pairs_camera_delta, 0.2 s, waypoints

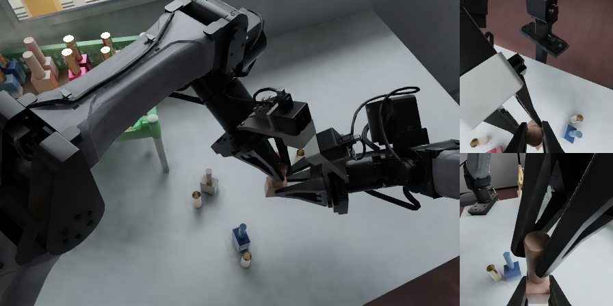R 82 49 560, -97 18 18, -6 -86 51, 20. L 72 24 517, 60 76 25, -64 65 -41, 17. Camera 627, 3 -50 -87

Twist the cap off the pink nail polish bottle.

R: position x=+2 y=-24 z=+1 rotation rx=+1.7 ry=+7.1 rz=+13.2 grip=-20 | L: position x=+20 y=-31 z=+10 rotation rx=+3.9 ry=-6.6 rz=-18.3 grip=-17
